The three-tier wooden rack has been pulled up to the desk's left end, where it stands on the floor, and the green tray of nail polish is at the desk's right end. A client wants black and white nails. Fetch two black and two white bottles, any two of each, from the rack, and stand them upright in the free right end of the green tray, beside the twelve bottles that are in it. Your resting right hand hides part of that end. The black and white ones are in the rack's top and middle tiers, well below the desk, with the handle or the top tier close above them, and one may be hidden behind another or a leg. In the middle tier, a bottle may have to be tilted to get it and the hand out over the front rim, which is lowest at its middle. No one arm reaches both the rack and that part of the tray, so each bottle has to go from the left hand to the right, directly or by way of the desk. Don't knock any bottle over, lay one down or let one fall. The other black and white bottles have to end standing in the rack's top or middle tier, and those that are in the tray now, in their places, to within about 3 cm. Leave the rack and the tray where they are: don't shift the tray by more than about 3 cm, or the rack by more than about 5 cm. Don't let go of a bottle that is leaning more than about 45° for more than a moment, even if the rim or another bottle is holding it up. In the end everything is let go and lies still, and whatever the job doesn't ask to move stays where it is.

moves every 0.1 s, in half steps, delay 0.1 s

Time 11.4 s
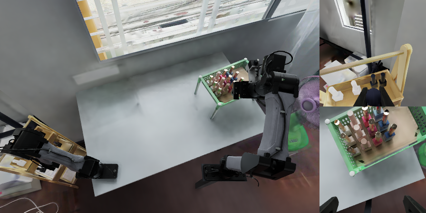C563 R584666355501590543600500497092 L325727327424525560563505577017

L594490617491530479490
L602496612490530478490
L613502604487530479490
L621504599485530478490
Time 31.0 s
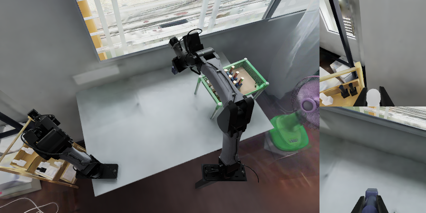C563 R517677406461575553580499559017 L342715351430525567569501572017

R643396467511490509490 L620506585485548487490
R639402462511488509490 L622502581484548488490
R638418452508486509490 L626498575483546490490
R636426449508486509490 L627490573484546491490
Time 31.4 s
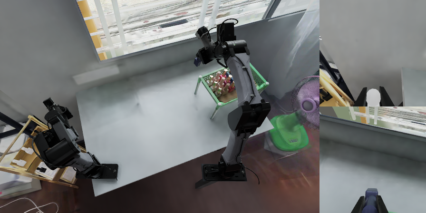C563 R545665409463572558584499555017 L362712364450530581585501552017

R632444442508486509490 L631488566485546494490
R630454439509486508490 L633490558482546494490
R625472436509484508490 L637496547481544496490
R620478435509484508490 L638498540481544496490
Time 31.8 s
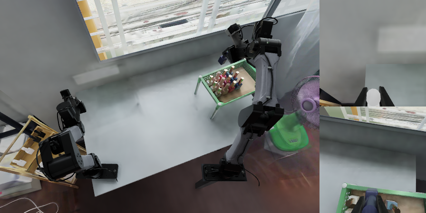C563 R575661406464570562587500550017 L384709375473535590596501529017

R615496437509484508490 L639502531482544499490
R612512442507484508490 L638504524484544500490
R600532454504488509490 L637504514486542501490
R593542466501492510490 L635502511487542502490
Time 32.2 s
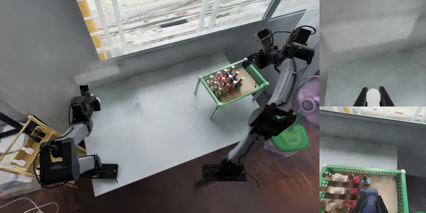C563 R602661399467567566588497547017 L409710379497542591600501503017

R541532493501494510490 L626502506489540503490
R495516520501498510490 L619500502491540504490
R441516551499498506490 L607506499494536503490
R416526574495498501490 L600512498494534503490
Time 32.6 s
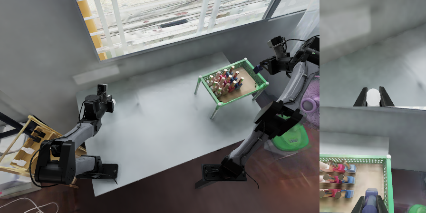C563 R614667398469568566590499543017 L430711378517546587598501480017

R424558572488500500490 L589522498494532503490
R446586561484504500490 L581528500495528501490
R477598540484506500490 L567528504497524501490
R491596527485506498490 L558524508501520498490
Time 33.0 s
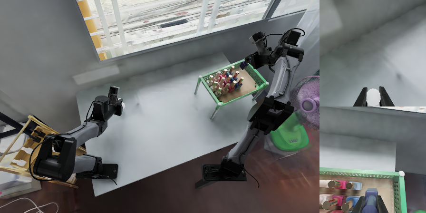C563 R602672408469571564589498546017 L442715376528550582594501467017

R493576519489504498490 L545520510504516498490
R489562515494500499490 L534522508504514498490
R485548510 L527522506503510499490
R484542504496496502490 L521524503503510499490
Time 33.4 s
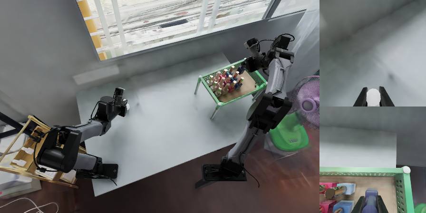C563 R603685411473576560591499542017 L448719376534550580592501460017

R485530503 L518520501503508499490
R483524502 L515516502503506499490
R482520499498496503490 L515512502501506498490
R481520496495496504490 L513510501500506500490
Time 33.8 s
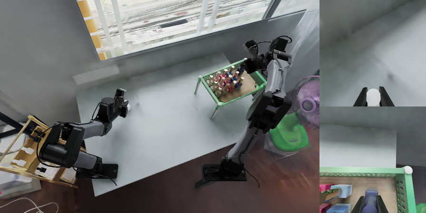C563 R604689412475576560591498542017 L449721377535549580591501459017

R480514495495496504490 L512512500
R479512497497496505490 L512512500497506501490
R479512497497496505490 L512512500
R480512495497496505490 L510510499
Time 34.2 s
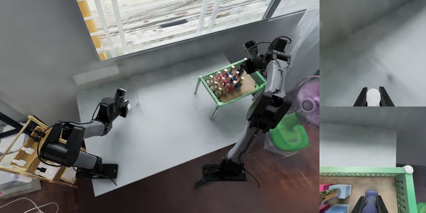C563 R604690412475577559591498541017 L449721377535549580591501459017

R482510494497496505490 L508510498
R486504496 L504510498
R489502496 L504510498
R490502494 L502510497
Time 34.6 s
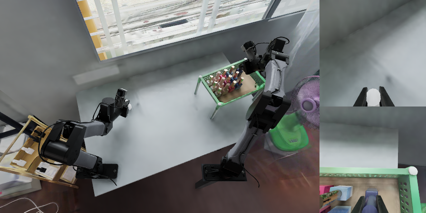C563 R603691412474577559591498542017 L450721377537548580590502457017

R490502494 L499510497
R492502493 L499510497
R492502493 L499510497
R492502493 L498510496
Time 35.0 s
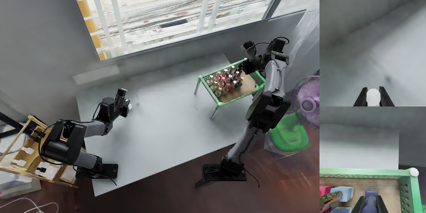C563 R602691413473576559591499543017 L451721377538547580590502457017

R495502493 L498510496
R497502494 L498510496
R498502492 L498510496
R498502492 L498508496
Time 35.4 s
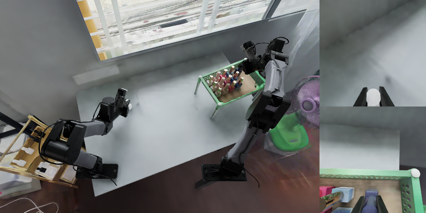C563 R602691413473576559590499543017 L451721378538548579590501456017

R499502495 L499508495
R499502495 L496508495
R500500496 L496508495
R500500496 L499508495
L499508495
L498506496
L498506496
R500500496498500499519 L498506496500500500528
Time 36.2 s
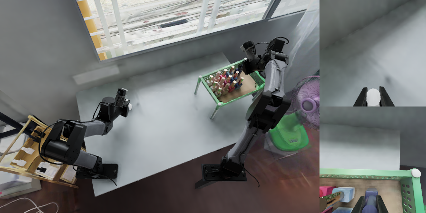C563 R601691413472576559590499543017 L451721378538548579590501456017

R501500498498500499519 L498506496500500500528
R503500499500500500513 L498502499500500500519
R509488512506500497500 L503476511511500497500
R512486516509500496500 L504468516515500495500
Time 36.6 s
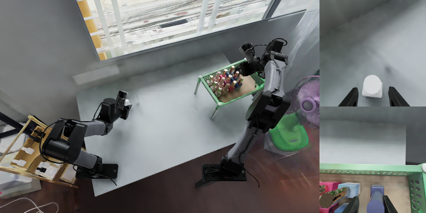C563 R600693410470578555590504543034 L450727375536555575590500456043

R512486516509500496500 L504468516515500495500
R512480516509500496500 L504458514515500495500
R512476516511502497500 L502452513515500495500
R506460513511500497500 L490434501515498495500
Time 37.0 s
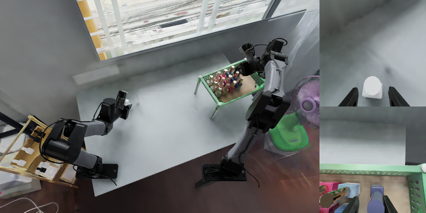C563 R600693410471578555590504543034 L450726375537554576590500456043

R503448506510500499500 L477422492512496495500
R488424505512496500500 L444418481510490494500
R472416500510494503500 L411430474507482495500
R439416502509488508500 L372458477503472495500
